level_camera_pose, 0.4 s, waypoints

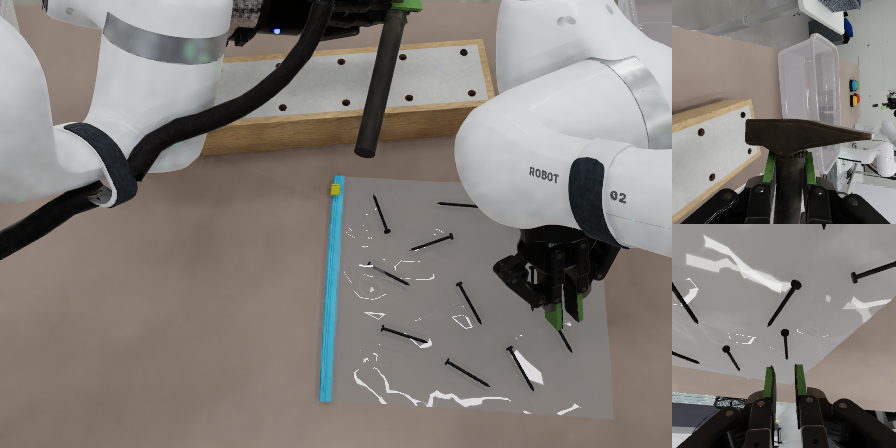R 227 805 309, 19 88 -43, 91 0 41, 17. L 68 683 587, 87 42 25, 45 -88 -12, 23. Camera 854, 0 89 45, 100 0 0
R557701327519588457591500541017 L517671397587542525545412488023

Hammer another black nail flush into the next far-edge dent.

R558708327519588457591500541018 L517671397587542525545412488000
